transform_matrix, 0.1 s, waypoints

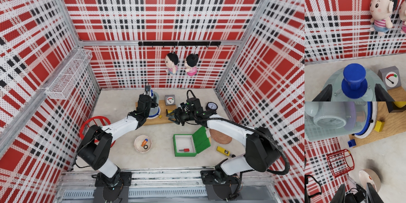R 308 -32 172, 30 79 -53, -25 -48 -84, 31. L 435 94 251, 97 -17 -19, -17 -98 0, 61. Camera -140 91 837, 66 -2 -75, -2 -100 1
right matrix: 0.922 -0.250 0.297 0.308 -0.384 -0.476 0.791 -0.032 -0.056 -0.843 -0.535 0.172; gripper: 0.031
left matrix: 0.184 -0.173 0.968 0.435 -0.028 -0.985 -0.171 0.094 0.982 0.005 -0.186 0.251; gripper: 0.061

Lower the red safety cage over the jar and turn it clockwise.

right matrix: 0.963 -0.082 0.258 0.291 -0.246 -0.665 0.705 -0.032 0.114 -0.743 -0.660 0.154; gripper: 0.032
left matrix: 0.338 -0.046 0.940 0.377 0.061 -0.996 -0.070 0.135 0.939 0.081 -0.333 0.242; gripper: 0.062
